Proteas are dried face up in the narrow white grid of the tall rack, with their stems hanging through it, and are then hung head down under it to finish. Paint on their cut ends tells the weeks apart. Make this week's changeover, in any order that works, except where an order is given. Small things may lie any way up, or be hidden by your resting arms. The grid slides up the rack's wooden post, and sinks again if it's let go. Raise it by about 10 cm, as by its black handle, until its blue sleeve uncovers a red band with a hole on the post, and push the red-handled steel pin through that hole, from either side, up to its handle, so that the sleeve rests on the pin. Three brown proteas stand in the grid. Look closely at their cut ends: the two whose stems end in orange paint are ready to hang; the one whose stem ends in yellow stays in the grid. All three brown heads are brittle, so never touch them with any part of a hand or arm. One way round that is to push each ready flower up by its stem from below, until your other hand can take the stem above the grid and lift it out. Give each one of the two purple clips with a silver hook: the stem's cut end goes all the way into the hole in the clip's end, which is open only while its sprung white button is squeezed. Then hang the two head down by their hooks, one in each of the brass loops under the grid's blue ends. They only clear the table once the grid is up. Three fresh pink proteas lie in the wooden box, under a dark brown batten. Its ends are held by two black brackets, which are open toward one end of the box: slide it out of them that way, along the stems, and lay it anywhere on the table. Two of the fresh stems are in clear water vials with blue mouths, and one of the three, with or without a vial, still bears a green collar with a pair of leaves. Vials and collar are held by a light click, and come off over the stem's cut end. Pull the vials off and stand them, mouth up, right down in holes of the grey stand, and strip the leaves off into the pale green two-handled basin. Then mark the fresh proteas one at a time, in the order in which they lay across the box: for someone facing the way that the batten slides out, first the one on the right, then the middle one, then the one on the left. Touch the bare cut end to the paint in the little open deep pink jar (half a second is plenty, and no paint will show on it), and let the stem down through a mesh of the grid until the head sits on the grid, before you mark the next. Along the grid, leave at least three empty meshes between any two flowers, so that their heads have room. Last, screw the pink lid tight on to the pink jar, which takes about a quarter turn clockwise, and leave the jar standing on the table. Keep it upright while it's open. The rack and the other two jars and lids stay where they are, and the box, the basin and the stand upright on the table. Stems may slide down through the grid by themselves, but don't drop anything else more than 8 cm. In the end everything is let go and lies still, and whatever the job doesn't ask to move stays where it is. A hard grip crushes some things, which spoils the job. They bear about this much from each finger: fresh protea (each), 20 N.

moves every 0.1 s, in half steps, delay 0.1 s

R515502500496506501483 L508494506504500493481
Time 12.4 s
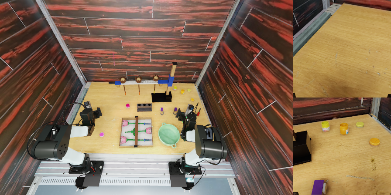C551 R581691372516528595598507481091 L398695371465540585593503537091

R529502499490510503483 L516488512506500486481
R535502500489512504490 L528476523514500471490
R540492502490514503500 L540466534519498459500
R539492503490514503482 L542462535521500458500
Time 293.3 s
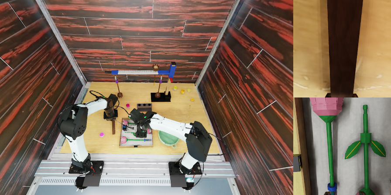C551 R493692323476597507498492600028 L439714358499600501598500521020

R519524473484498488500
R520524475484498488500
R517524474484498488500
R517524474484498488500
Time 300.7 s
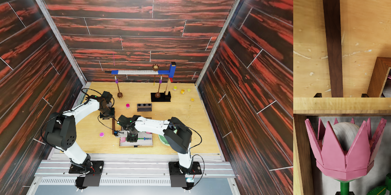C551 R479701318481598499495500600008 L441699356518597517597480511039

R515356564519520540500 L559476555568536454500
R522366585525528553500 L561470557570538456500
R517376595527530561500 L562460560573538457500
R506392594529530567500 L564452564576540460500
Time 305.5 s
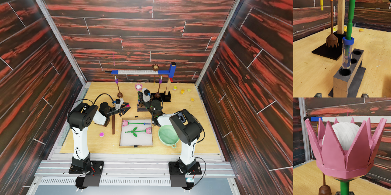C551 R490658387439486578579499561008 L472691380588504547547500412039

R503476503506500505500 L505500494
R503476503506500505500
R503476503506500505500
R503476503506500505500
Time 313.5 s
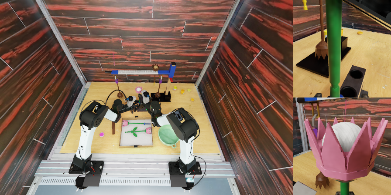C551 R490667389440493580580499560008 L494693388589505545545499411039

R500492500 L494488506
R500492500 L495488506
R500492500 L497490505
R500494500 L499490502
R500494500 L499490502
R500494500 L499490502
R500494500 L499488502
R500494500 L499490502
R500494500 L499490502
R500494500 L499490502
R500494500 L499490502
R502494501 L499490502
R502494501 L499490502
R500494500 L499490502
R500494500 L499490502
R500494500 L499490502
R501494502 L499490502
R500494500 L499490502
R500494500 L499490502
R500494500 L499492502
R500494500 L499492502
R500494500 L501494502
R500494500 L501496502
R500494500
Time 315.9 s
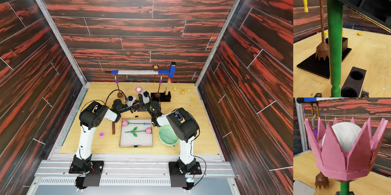C551 R490667389440493580580499560008 L494692388589504545545499411039

R500494500 L500496500502500499475
R500496500 L500498500502500499475
L500498500500500500485
L505500494
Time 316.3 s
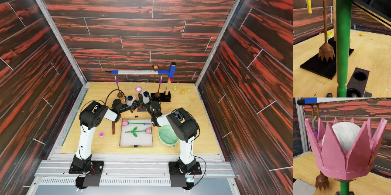C551 R490666389440491580580499560008 L493691389588504547547500412019

L505500494
L505500494
L505502494500502500506
L505502494
L505502494
L505502494
L505502494
L505502494
L505502494
L503502495
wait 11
R499490498502500501500 L499516496494502502500
R499476496505498503500 L498528494489502504500
R499460496507498504500 L498544492483502507500
R501446496511500507500 L496558489478502509500
R501432496513500509500 L496572487474502512500
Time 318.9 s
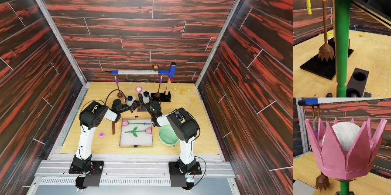C551 R490666388440492579580499560008 L493691389589503546546500411019

R503416495518500511500 L493586485469500514500
R503404495521500514500 L493590485467500514500
R503402497521500514500 L493592485465500515500
R503414497516500512500 L493592485465500515500
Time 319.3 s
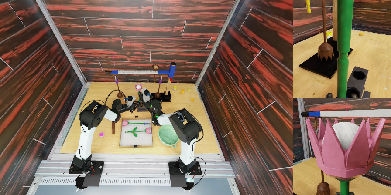C551 R490656388440485578579498561008 L493692389589504546546499411019

R503428497513500509500 L493592485467500514500
R499448498498500501500 L493590485467500514500
R495468504485500492500 L493590485467500514500
R494486506478500488500 L493590485467500514500
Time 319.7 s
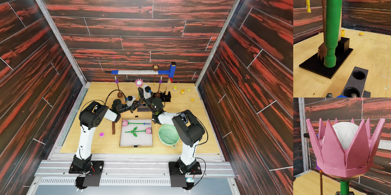C551 R491646388440480578580498560008 L493692389589504546546499411019

R494502506477500486500 L491590486467500514500
R493520504480500489500 L495572489472500511500
R493530504483500491500 L495558491480500508500
R495524504488500495500 L495556491480500508500
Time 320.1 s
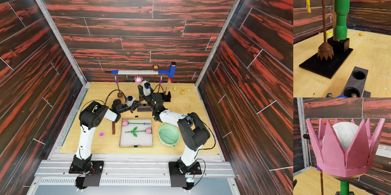C551 R491645388440488579580498560008 L493692389589504546546499411019

R494512502493500498500 L496544495483500507500
R496504501 L497536497487500506500
R496502499 L499528498489500505500
R496500499 L499522498492500502500
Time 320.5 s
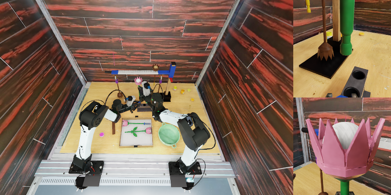C551 R491646389440491580580499560008 L493692388589504546546499411019

R496500499 L500518500492500502500
R496500499 L501512502496500501500
R496500499 L501506502
R496500499 L501500504500500500500
R496500499
R496498499
R496498499
R496498499
R496498499
R496498499
R496498499
R496498499
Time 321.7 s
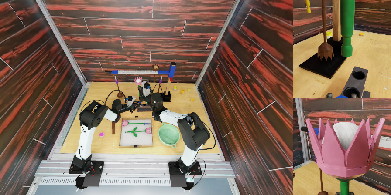C551 R491646389440491580580499560008 L493692388589504546546500411019

hold
L499504502
L499504502
L501504502
L501504502
L501504502
L499504502
L499504502
L499504502
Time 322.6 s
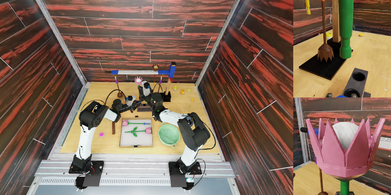C551 R491646389440491580580499560008 L493691389589503546546500411019

L500504500
L500504500
L500504500
L500504500
L500504500
L500504500
L499504502
L499504502
L499504502
L500504500500500500515
L500504500500500500515
L498504501500500500510
L496506499
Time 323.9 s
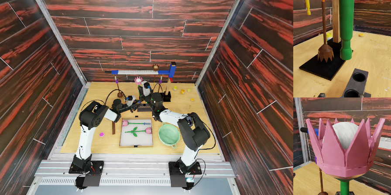C551 R491646389440491580580499560008 L493691389589503546546500411033

L478502490
L461498481
R490506501 L436496467
R480510504498502501500 L417482461
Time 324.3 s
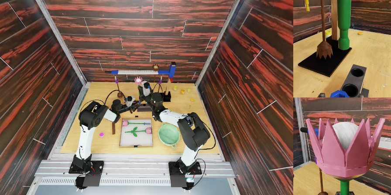C551 R490646389440491580580499560008 L489694386589506545546497411033

R480512504 L436468469506500498500
R468528512497506503500 L451466475508500500500
R459542517497510503500 L461478481507500502500
R457542517497510503500 L459494483501500504500
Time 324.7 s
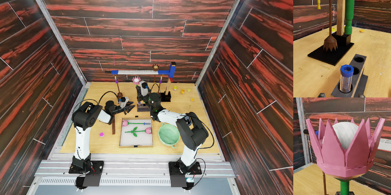C551 R485647389441491580581500559008 L480691383588506547547498412033

R467534514497510505500 L455500491502496506500
R474522516500512506500 L452506494500496508500
R472514519502512508500 L451510492497494509500
R470520518502512508500 L453512491497496509500
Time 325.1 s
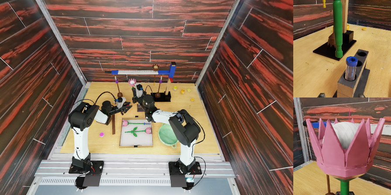C551 R478652391444491582583502556008 L473692384587508549549499413033

R471526513500510506500 L458512492497496509500
R472528513499510504500 L455514491495496510500
R471526515500510506500 L453516489495494510500
R471524515500510506500 L453516489495494510500
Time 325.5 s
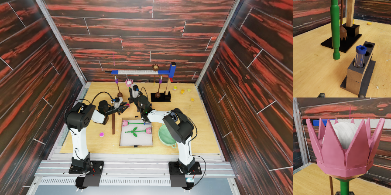C551 R472655392447491584584504553008 L466693384585512552552499415033

R471528515500510506500 L457516490495496510500
R474532512499510504500 L453518489493496511500
R478530511499508504500 L448520489493494512500
R484528509499508502500 L452518487493494511500
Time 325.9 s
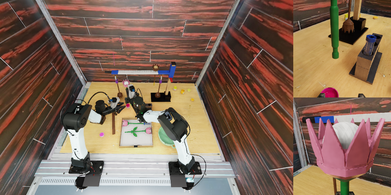C551 R467658393450490586586506551008 L459695385582517555556499417033

R490532509499506502500 L465516488494496508500
R496534507 L479512486495500506500
R498540507 L485510486
R497540505 L487506485
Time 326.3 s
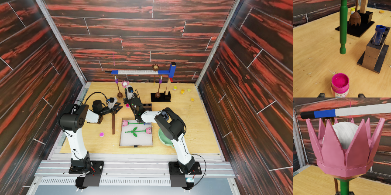C551 R466661394452490587587507549008 L454697385580521556558499418033

R497536503 L488504487499500502500
R497528503 L490504486
R499526502 L492502488
R499528502 L494502487
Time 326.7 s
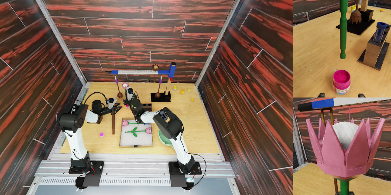C551 R465664394452490587587507548008 L453698385580521557558499419033

R499530502 L494500487
R501528502 L494500487
R500524500 L495500489
R500518500 L495500489
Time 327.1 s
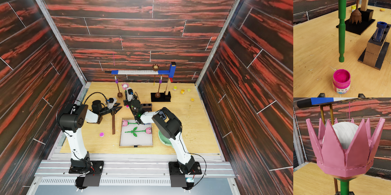C551 R465666394452490587587507548008 L453698385580521557558499419033

R500518500 L495500489
R500520500 L496500489
R500520500 L495500489
R500520500 L496500489
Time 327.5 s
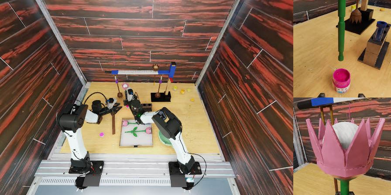C551 R465665394452489587587507548008 L453698384580522557558499419033

R500520500 L497498490
R500516500 L497498490
R502508499 L498498492
R502504499 L498498492
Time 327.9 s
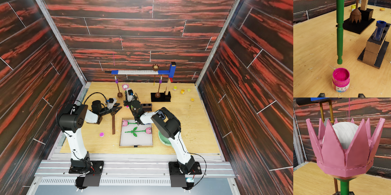C551 R465668395453490587587507548008 L453698384580522557558499419033

L498498492
L498498492
R502504499 L498498492
R502504499 L498498492
R502504499 L498498492
R502504499 L498500494
